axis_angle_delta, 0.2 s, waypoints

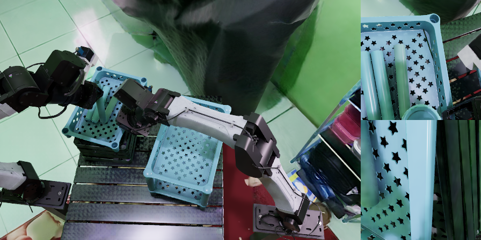R 200 130 139, 10 55 -83, -16 -81 -56, 13. L 234 195 264, 55 -30 -78, -31 -94 15, 21. Camera -216 -87 984, 48 5 -88, 11 -99 0

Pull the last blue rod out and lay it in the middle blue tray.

right position: 0.0 0.3 0.4; rotation: 0.90 -0.35 -0.26 0.8; gripper: 0.8
left position: 3.2 0.7 -3.0; rotation: 0.46 0.88 0.11 14.8; gripper: 1.7
